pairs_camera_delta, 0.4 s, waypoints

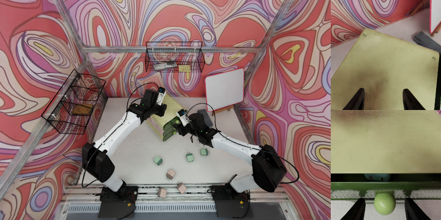R 78 84 847, -57 -17 81, 76 -49 42, 51. L -22 -21 809, 37 -12 92, 88 37 -30, 50. Camera 883, 0 -64 -77

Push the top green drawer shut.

R: position x=-11 y=-16 z=+3 rotation rx=+1.8 ry=-0.7 rz=+0.9 grip=-1 | L: position x=+0 y=-2 z=+0 rotation rx=+0.3 ry=+0.0 rz=-0.2 grip=+1
